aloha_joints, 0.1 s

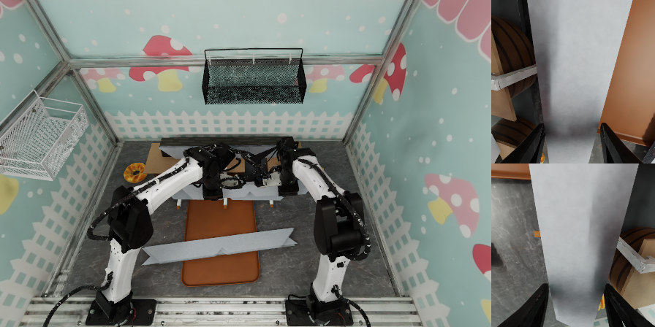R joints 11 107 88 -56 1 -84, 401 -221 111, 24 3 -97, 97 9 24, 59. L joints -39 124 114 -68 -10 49, 384 40 112, 25 3 -97, -96 -10 -25, 59. Camera -119 -75 894, 63 0 -78, 0 -100 0
[-0.675, 2.172, 1.985, -1.191, -0.173, 0.847, 0.64, 0.200, 1.865, 1.536, -0.982, 0.009, -1.458, 0.64]

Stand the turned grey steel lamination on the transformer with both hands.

[-0.652, 1.938, 1.699, -0.901, -0.338, 0.957, 0.59, 0.297, 1.715, 1.406, -0.729, 0.120, -1.358, 0.59]
